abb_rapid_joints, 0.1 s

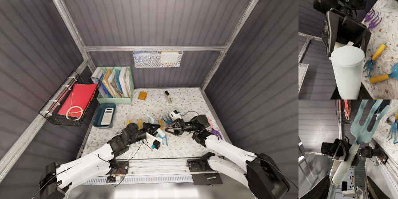R joints 23 64 22 46 -70 94, 172 -55 243, -7 100 3, -1 3 -100, 56. L joints -54 53 33 7 11 70, 176 4 241, 40 -89 -23, -47 1 -88, 21. Camera -50 59 796, 63 -1 -78, -2 -100 -1
T_ROB_R: MoveAbsJ [22.9,64.0,22.4,46.0,-70.3,94.3], vmax, fine, tool0;
T_ROB_R: g_MoveTo 55.9;
T_ROB_L: MoveAbsJ [-54.2,53.2,32.9,7.2,10.7,70.0], vmax, fine, tool0;
T_ROB_L: g_MoveTo 21.3;

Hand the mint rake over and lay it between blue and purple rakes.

T_ROB_R: MoveAbsJ [21.4,73.0,28.3,50.1,-73.8,95.7], vmax, fine, tool0;
T_ROB_L: MoveAbsJ [-50.4,53.4,31.5,12.1,18.7,30.4], vmax, fine, tool0;
T_ROB_L: g_MoveTo 3.1;
